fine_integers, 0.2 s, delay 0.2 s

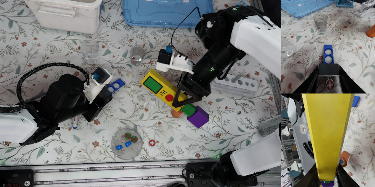R 192 -167 120, -41 49 -77, 74 -32 -60, 35. L 242 28 23, 49 -63 -61, -77 -64 5, 44. Camera -1 3 694, 34 -12 -93, -4 -99 11
19235,-16746,11969,-21160,-12459,1501,3496,24247,2789,2337,22730,-10236,10883,4355

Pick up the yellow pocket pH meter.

19226,-16740,11977,-21160,-12459,1501,0,25531,3051,2206,22776,-9916,11968,0
